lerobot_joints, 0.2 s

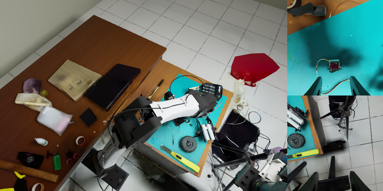R joints -16 69 76 -81 -1 -5, 221 -251 225, 28 -5 -96, -20 -98 0, 54. L joints -29 121 93 -64 -18 -99, 368 41 54, 13 28 -95, 93 -37 2, 48. Camera 45 13 784, 40 26 -88, 54 -84 0
{"right_j1.pos": -16.3, "right_j2.pos": 68.8, "right_j3.pos": 76.5, "right_j4.pos": -80.9, "right_j5.pos": -1.4, "right_j6.pos": -4.9, "right_grip.pos": 58, "left_j1.pos": -29.4, "left_j2.pos": 120.5, "left_j3.pos": 93.3, "left_j4.pos": -64.3, "left_j5.pos": -18.0, "left_j6.pos": -98.5, "left_grip.pos": 52}

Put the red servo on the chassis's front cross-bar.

{"right_j1.pos": -16.3, "right_j2.pos": 68.8, "right_j3.pos": 76.5, "right_j4.pos": -80.9, "right_j5.pos": -1.4, "right_j6.pos": -4.9, "right_grip.pos": 59, "left_j1.pos": -29.6, "left_j2.pos": 122.2, "left_j3.pos": 93.4, "left_j4.pos": -64.5, "left_j5.pos": -19.8, "left_j6.pos": -98.9, "left_grip.pos": 52}
